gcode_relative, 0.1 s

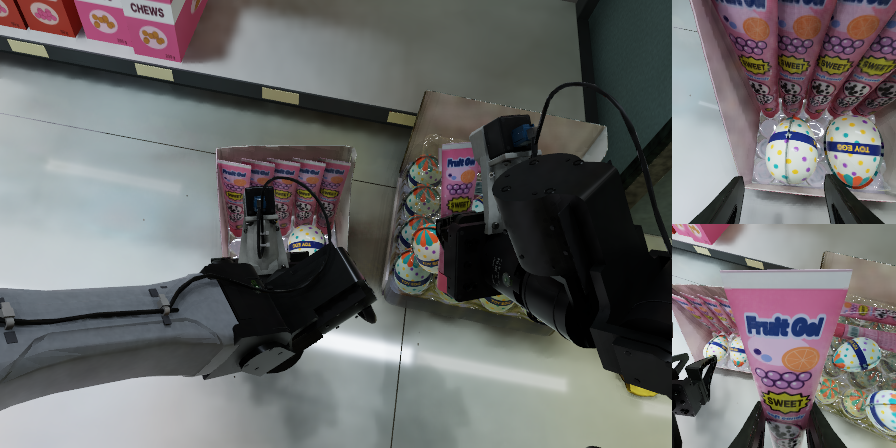R 244 -163 235, 71 21 -67, 20 -98 -8, 28. L 280 30 81, 74 10 -66, 11 -99 -3, 58. Camera -29 11 700, 51 -10 -86, -4 -99 10

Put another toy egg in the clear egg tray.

T1 G91 G1 X0.0 Y0.0 Z0.0 A0.0 B0.0 C0.0 S23.1
T2 G91 G1 X0.0 Y0.0 Z0.0 A0.0 B0.0 C0.0 S58.1
